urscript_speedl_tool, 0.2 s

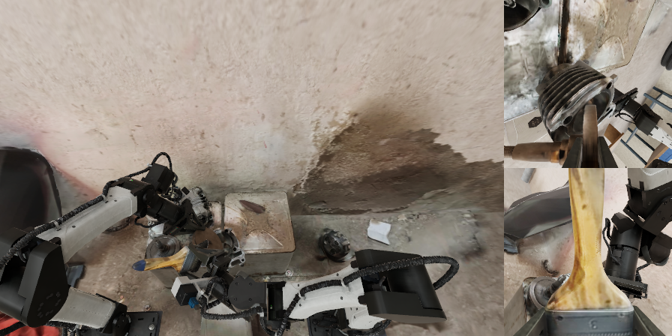R -142 610 196, -84 6 54, 38 -64 67, 65. L -141 687 316, 70 71 -9, 70 -67 24, 12. Camera 815, 1 78 62, 100 -2 0

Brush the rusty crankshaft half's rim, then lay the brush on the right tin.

speedl(in_tool([-0.009, -0.023, 0.017, 0.02, 0.11, -0.06]), a=5) # right
rq_move(189) # right
speedl(in_tool([0.000, 0.000, 0.000, 0.00, 0.00, 0.00]), a=5) # left
rq_move(255) # left
